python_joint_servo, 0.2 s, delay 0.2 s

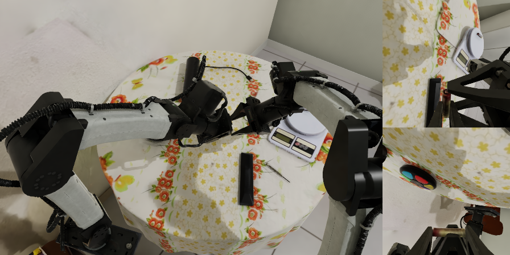R joints 20 118 98 -60 -47 76, 359 -9 141, -14 73 -67, -81 -47 -35, 41. L joints -36 89 57 -10 4 -60, 345 5 141, 56 -48 -67, 16 -73 66, 9. Camera -113 -15 712, 60 17 -78, 27 -96 0
right.servo_j([0.350, 2.053, 1.703, -1.044, -0.820, 1.322])
right.gripper.move(0.041)
left.servo_j([-0.631, 1.562, 0.995, -0.175, 0.065, -1.046])
left.gripper.move(0.009)

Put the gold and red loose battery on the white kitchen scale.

right.servo_j([0.350, 2.050, 1.705, -1.047, -0.819, 1.325])
right.gripper.move(0.032)
left.servo_j([-0.633, 1.557, 0.998, -0.170, 0.060, -1.040])
left.gripper.move(0.000)
